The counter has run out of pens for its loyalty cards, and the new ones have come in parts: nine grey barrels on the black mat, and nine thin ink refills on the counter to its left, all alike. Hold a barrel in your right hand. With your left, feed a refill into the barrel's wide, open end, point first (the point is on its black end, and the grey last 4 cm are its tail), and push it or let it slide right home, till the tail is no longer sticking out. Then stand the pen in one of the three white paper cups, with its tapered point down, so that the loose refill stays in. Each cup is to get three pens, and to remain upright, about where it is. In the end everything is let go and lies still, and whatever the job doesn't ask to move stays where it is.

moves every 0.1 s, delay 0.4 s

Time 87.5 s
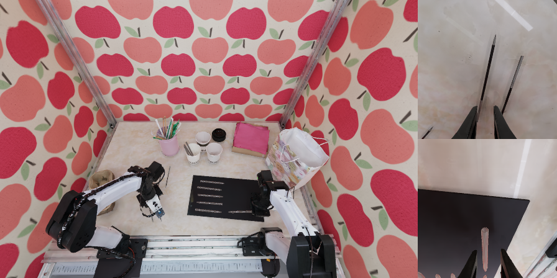C551 R551719316483598498502498400025 L435720324504599489420497440018

R499504506 L503507506
R499502505 L503506505
R499502504 L502505504
R499502504 L502505503
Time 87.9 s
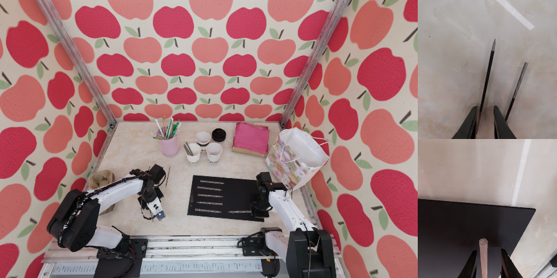C551 R551723316483598498502498400025 L436723323505599490419498441018

R500502504501500500487 L502505503
R500502503501500500487 L501505502
R500502502501500500481 L500503502
R500501501500500500488 L500503502
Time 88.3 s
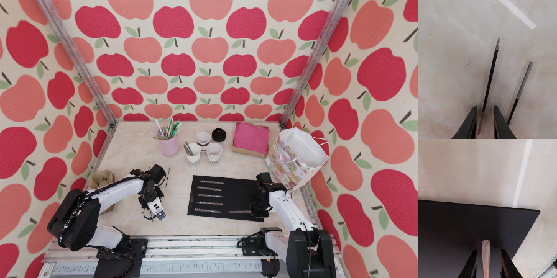C551 R551723316483598499501499400025 L436724324505599491419499441018

R500500500500500500494 L500503502501499500490
R500500500500500500494 L501503502501499500490
R500500500500500500494 L499503501500499501486
L496503499499499502492
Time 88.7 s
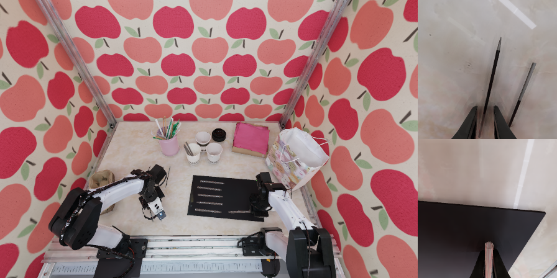C551 R551723317483598500501500400008 L437724324505599491419499441018

L494504497499499503500
L494504497498499503500
L494503497499499503500
L494504497499499503499
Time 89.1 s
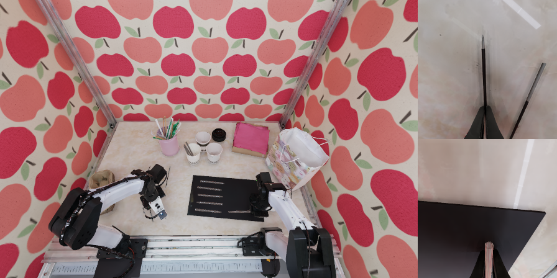C551 R551723317483598500501500400008 L438724325508599493419502441002

L494504497498499503499
L494504497498499503499
L494503497499499503499
L494503497499499503499
R499491501502493502494 L496497497498497503499
R497481502504487504494 L497490497498494502499
R492461505511470508494 L501478496495484500499
R487443509517456512494 L506465496494474497499
R479438512522443514494 L514455498492460493499
R472442509522435513494 L518452494488450490499
